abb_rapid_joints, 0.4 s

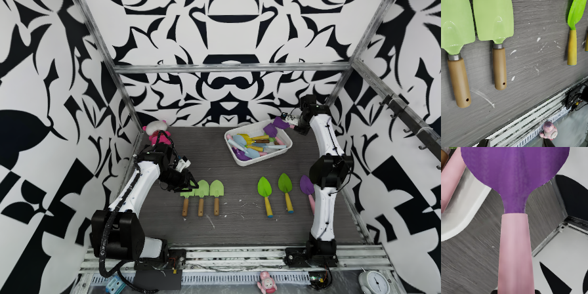R joints -2 136 144 -69 12 -63, 561 -364 185, 46 -22 -86, 72 -47 51, 23. L joints -6 81 67 -72 40 -6, 236 176 173, -1 -63 -77, 0 -77 63, 38. Camera -120 64 884, 63 -1 -78, -1 -100 0
T_ROB_R: MoveAbsJ [-1.9,135.9,143.8,-68.9,12.1,-63.3], vmax, fine, tool0;
T_ROB_R: g_MoveTo 23.3;
T_ROB_L: MoveAbsJ [-5.6,81.1,67.0,-71.7,39.6,-5.9], vmax, fine, tool0;
T_ROB_L: g_MoveTo 38.0;

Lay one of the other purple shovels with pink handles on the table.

T_ROB_R: MoveAbsJ [-6.6,112.6,106.8,-54.7,7.1,-57.5], vmax, fine, tool0;
T_ROB_R: g_MoveTo 0.0;
T_ROB_L: g_MoveTo 37.7;
